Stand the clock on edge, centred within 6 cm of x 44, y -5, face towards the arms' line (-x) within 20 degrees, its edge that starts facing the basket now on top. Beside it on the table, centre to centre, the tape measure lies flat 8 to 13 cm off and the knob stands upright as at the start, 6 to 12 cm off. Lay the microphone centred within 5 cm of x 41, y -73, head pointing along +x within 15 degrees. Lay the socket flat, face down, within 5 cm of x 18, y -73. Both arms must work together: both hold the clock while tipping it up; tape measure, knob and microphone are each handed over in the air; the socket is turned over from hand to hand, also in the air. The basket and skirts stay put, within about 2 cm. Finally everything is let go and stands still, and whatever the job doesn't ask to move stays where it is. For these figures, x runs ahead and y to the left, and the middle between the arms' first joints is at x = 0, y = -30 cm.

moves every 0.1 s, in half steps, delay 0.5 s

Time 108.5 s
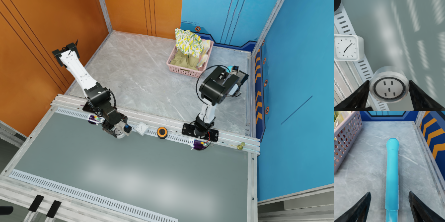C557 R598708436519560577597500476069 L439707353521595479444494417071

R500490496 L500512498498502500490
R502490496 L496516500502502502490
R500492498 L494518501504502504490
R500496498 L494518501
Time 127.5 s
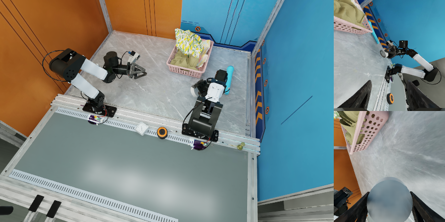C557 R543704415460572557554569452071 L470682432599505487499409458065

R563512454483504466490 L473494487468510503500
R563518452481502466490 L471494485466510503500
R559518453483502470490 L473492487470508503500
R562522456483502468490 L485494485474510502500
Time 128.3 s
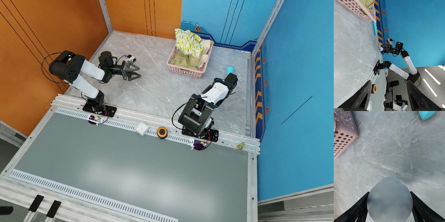C557 R564708404491587549569541440071 L461682432598503483501400494065

R566538460485504466490 L518498496496498502500
R557538467487502471490 L514498501
R547538474488502473490 L507496507
R534530479490502481490 L505496507
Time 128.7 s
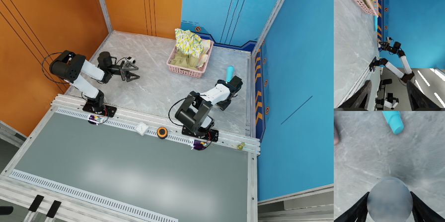C557 R574711399506590544573525437071 L461682430598502480503400505065

R521528486493504487490 L504486504506500497500
R515526491497504494490 L502480502511502495500
R505526490496506498490 L502478500511502495500
R497530488496506504490 L502478502511500495500
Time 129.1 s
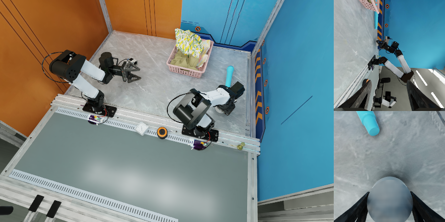C557 R582718394520590538575511434071 L463682429598502479504400507065

R490534483493506505490 L502480500509502495500
R484534480491506509490 L504482502509502495500
R482534476491506511490 L504484502508502497500
R480532476489504511490 L504486502506502497500
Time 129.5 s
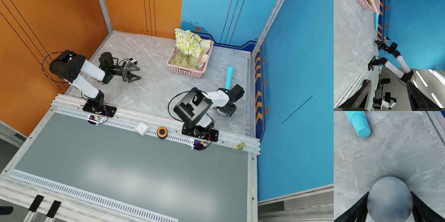C557 R586719395527588539576506435071 L463682429598502479504400507065

R480528478491504511490 L504486502506502497500
R478528476489504511522 L504486502506502497500
R476528474489504513522 L504486502506502497500
R480526476489504511520 L502488502506502497500
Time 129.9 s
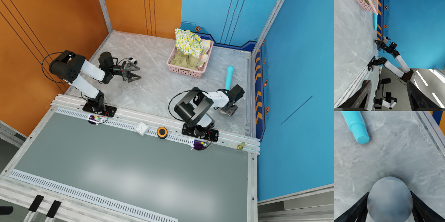C557 R588719395530587540576504435071 L463681429598501479503400505065

R490512483491502505500 L502488502506502499500
R491506485491502505500 L504488502
R495502487492500503500 L504488500
R495502487494502503500 L504486502506500497500
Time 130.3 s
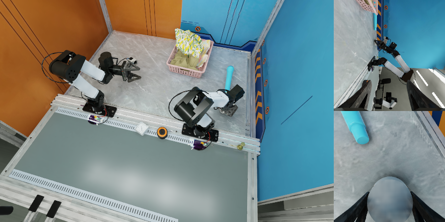C557 R587721395528587539576505435090 L463681429598501479502400505065

R495502489494502503500 L504486504506500497500
R495502489494504503500 L504486504506500497500
R495502489494504503500 L504486502506500497500
R495502489494504503500 L504488502506500497500
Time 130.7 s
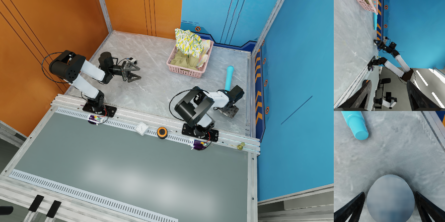C557 R587721395528587539577504436091 L463681429598501479503400506065

R497500488494504503500 L504488504506500497500
R497500488494504503500 L502488504506500497500
R497500488494504503500 L502488502
R495500487494504503500 L504490502
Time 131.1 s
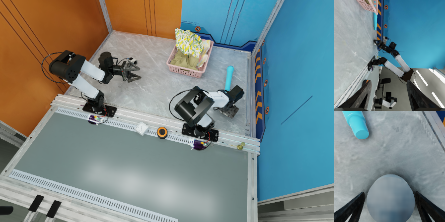C557 R587721395528588539577504436091 L463681429598501479502400505065

R495500489494504503500 L504490502
R497500490496504504500 L502490502
R497500492496504504500 L502490502
R497500492498504504500 L504490502
R497500494 L504490502
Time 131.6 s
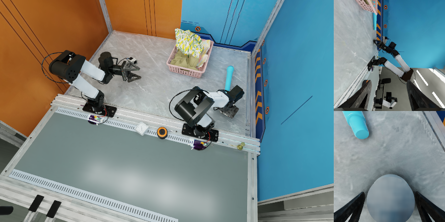C557 R587721395528588539577503436091 L463681429598501479502400505065

R497500494 L502490502
R497500494 L502490502
R497500494 L502490502
R497500494 L504490502
R497500494 L504490502
R497500494 L504490502
R497500494 L502490502
R499474490496508502500 L502490502
R501450486494510501500 L502490502
R497412492496506500500 L502490502
R486390495 L502490502
R452416498494492503500 L502490502
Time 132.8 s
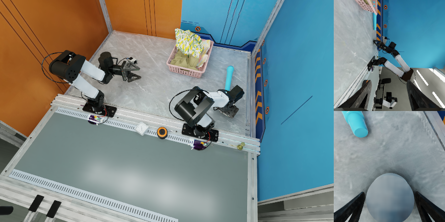C557 R587721394528588538577503436091 L463680429598501479502400505065

R422450499489482507500 L504490502
R412486494485480511500 L504490502
R412500492485478509500 L502492502
R416498494487478505500 L502492502
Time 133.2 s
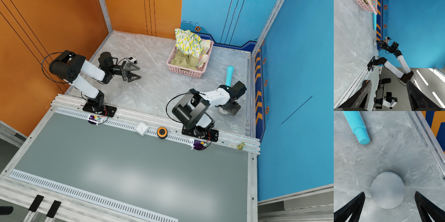C557 R588708394531588537575501434091 L463680429598501479502400505065

R420498497492476503500 L502492502
R420496497494476501500 L502492502
R420496495494476501500 L502492502
R432496496496478502500 L502492502
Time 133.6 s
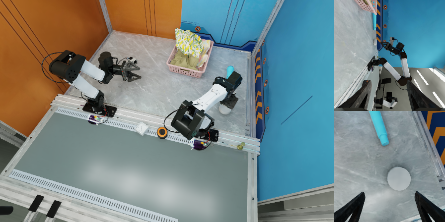C557 R576701395524590537584500445091 L463680429598501479502400504065

R434496494498480502500 L502492502
R432494494498478502500 L502492502
R440492496500480502500 L502494502
R440492496500480502500 L502496500
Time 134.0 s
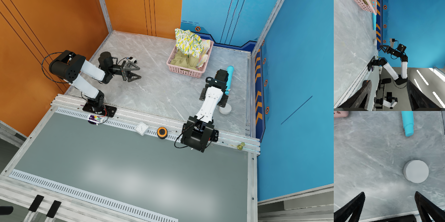C557 R561701396515591538594499465091 L463680429598501479502400504065

R436494496500478502500
R440496496500480502500
R438494494502482502500
R434492494502480502500
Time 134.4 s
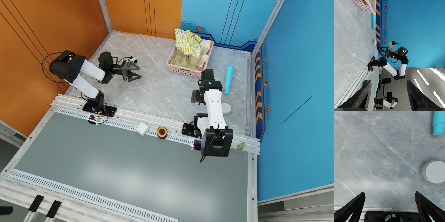C557 R548701395506592538599500485091 L463680429598501479501400503065

R436490496504480500500
R434490496506482503500
R430488497510484505500
R420486499511482509500
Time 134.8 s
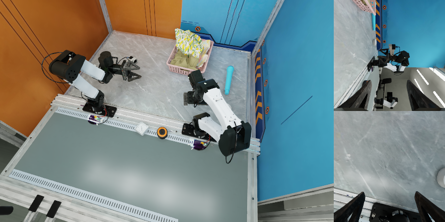C557 R537700394498593537600501502091 L463680429598501479501400503065

R416484494513482509500
R415484490513480511500
R411484484513478511500
R436486496511490509500
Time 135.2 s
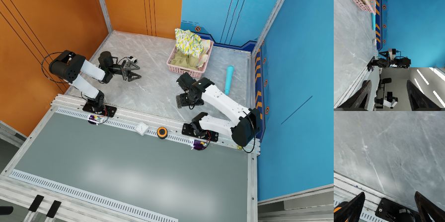C557 R526700390491593534598502521091 L463679429598501479501400503065

R435484490513490509500
R431484484513486511500
R416484470513478511500
R431486482511486511500
